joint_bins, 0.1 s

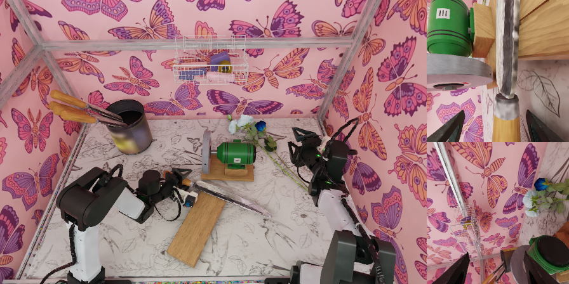R joints -14 74 41 21 -31 88, 409 -319 254, 94 29 -18, -19 1 -98, 62. L joints -27 117 36 60 19 89, 378 46 49, 63 -70 -34, -34 15 -93, 72. Camera -119 -51 882, 63 0 -77, -1 -100 -1

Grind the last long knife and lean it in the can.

128 128 128 128 128 128 171 128 131 127 132 128 128 132
